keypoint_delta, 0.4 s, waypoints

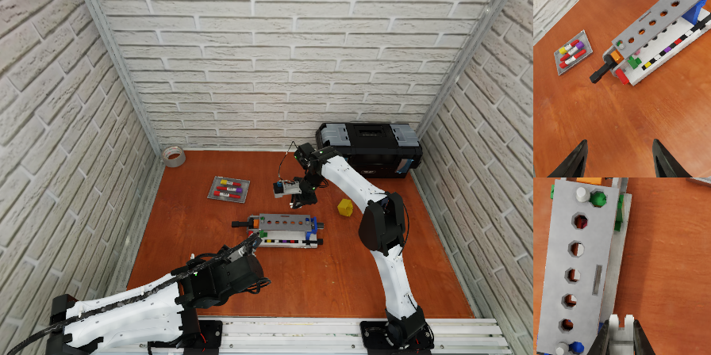R 106 791 511, -35 93 -9, -15 4 99, 19. L -78 717 283, 12 72 69, 78 36 -52, 57. Camera 895, 1 78 62, 100 -1 0

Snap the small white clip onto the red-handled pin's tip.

R493443477467486522483490484 L556491474494472541494442531
